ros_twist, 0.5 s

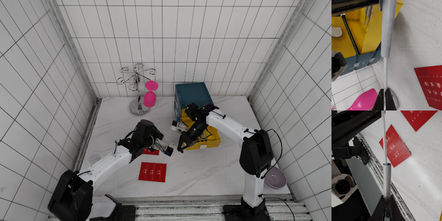R 252 -6 170, -39 59 -71, 48 -52 -70, 9. L 321 85 172, 58 -52 -63, -49 40 -78, 2. Camera -125 73 906, 64 -1 -77, -1 -100 1

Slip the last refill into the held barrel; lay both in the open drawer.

right_twist: {linear: {x: 0.000, y: 0.001, z: 0.000}, angular: {x: 0.00, y: 0.00, z: 0.00}}
right_gripper: {position: 0.000}
left_twist: {linear: {x: -0.014, y: -0.025, z: 0.000}, angular: {x: 0.00, y: 0.00, z: -0.09}}
left_gripper: {position: 0.000}
